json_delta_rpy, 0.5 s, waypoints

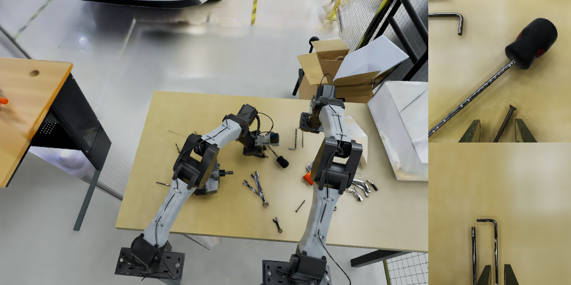R 552 -316 57, 33 -4 -94, -13 -99 0, 14. L 447 -138 14, -5 -67 -74, -99 11 -4, 33. Camera -109 30 918, 54 3 -84, 8 -100 1

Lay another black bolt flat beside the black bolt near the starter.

{"right": {"grip": 0.14}, "left": {"position": {"x": -8.6, "y": 12.0, "z": -23.5}, "rotation": {"roll": 2.4, "pitch": 1.8, "yaw": 0.2}}}
